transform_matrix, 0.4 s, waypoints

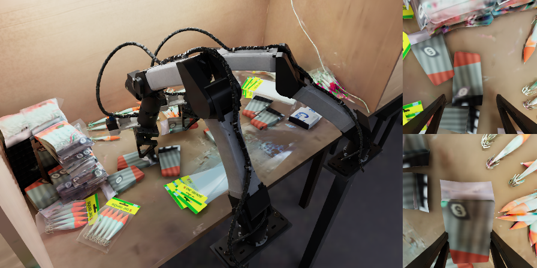R 447 124 48, 13 30 -95, 91 -42 0, 60. L 421 309 62, 12 31 -94, 94 -35 0, 85. Camera -257 588 705, 61 -47 -65, -61 -79 -1
right matrix: 0.396 0.909 0.133 0.447 0.859 -0.418 0.296 0.124 0.324 -0.003 -0.946 0.048; gripper: 0.060
left matrix: 0.333 0.935 0.121 0.421 0.883 -0.354 0.309 0.309 0.332 0.004 -0.943 0.062; gripper: 0.085

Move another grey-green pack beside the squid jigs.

right matrix: 0.393 0.912 0.121 0.445 0.861 -0.411 0.298 0.125 0.322 -0.013 -0.947 0.046; gripper: 0.049
left matrix: 0.328 0.938 0.112 0.419 0.883 -0.346 0.316 0.311 0.335 -0.005 -0.942 0.063; gripper: 0.084
